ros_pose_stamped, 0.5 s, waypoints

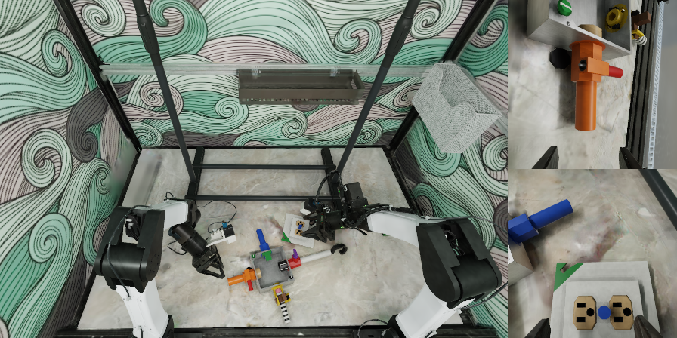R 331 -114 66, 17 73 -66, 96 -27 -6, 59. L 192 166 57, -46 -64 -62, -68 -20 70, 45. Camera -52 74 844, 63 -1 -78, -1 -100 1
right_pose: {position: {x: 0.3306, y: -0.1135, z: 0.0662}, orientation: {x: -0.733, y: -0.541, z: -0.312, w: 0.269}}
right_gripper: {position: 0.0594}
left_pose: {position: {x: 0.1919, y: 0.1662, z: 0.0569}, orientation: {x: 0.773, y: -0.462, z: -0.036, w: 0.433}}
left_gripper: {position: 0.0449}

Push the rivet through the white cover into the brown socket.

right_pose: {position: {x: 0.3376, y: -0.1087, z: 0.0735}, orientation: {x: -0.781, y: -0.590, z: -0.161, w: 0.129}}
right_gripper: {position: 0.0874}
left_pose: {position: {x: 0.1916, y: 0.1662, z: 0.0567}, orientation: {x: 0.773, y: -0.462, z: -0.036, w: 0.433}}
left_gripper: {position: 0.0446}
